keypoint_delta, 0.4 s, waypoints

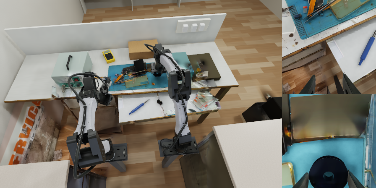R 100 808 714, -3 95 32, 100 1 6, 58. L -215 747 468, 22 82 53, 93 -1 -37, 41. Camera 910, -2 84 55, 100 2 0

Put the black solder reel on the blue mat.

R492520505544500504463498499 L500500500504500499496500502
